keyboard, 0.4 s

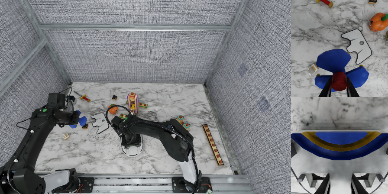R -72 828 324, 1 100 -1, 98 -1 18, 31. L -383 692 416, 0 89 47, 100 0 0, 24. Camera 869, 0 77 64, 100 -1 0

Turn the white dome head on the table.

R> f10 x31 L> x24
